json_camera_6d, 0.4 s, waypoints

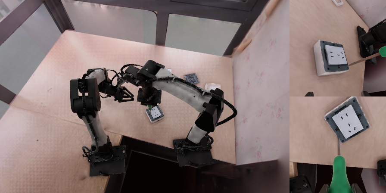R 25 38 731, 5 50 87, 99 8 -10, 25. L -72 5 840, 92 33 20, 9 34 -94, 50. Camera 865, -2 -48 -88
{"right": {"position": [0.025, 0.038, 0.731], "rotation": [0.121, -0.865, 0.487, 0.991, 0.080, -0.103], "gripper": 0.025}, "left": {"position": [-0.072, 0.005, 0.840], "rotation": [0.374, -0.884, -0.281, 0.090, 0.336, -0.938], "gripper": 0.050}}

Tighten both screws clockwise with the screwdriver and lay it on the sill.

{"right": {"position": [0.020, 0.036, 0.730], "rotation": [0.137, -0.872, 0.470, 0.990, 0.110, -0.084], "gripper": 0.000}, "left": {"position": [-0.072, 0.005, 0.840], "rotation": [0.374, -0.883, -0.283, 0.089, 0.338, -0.937], "gripper": 0.050}}
